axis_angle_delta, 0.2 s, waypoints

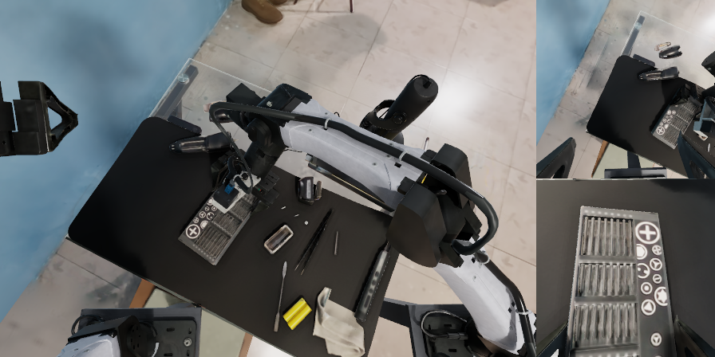R 262 144 27, -49 48 -73, 59 80 12, 91. L 279 348 317, 48 -2 -87, -2 -100 1, 92. Camera 118 85 587, 32 -2 -95, -1 -100 2

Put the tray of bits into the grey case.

right position: -0.2 0.0 -0.6; rotation: -0.86 0.51 0.00 2.9; gripper: 9.2
left position: 0.0 0.0 0.0
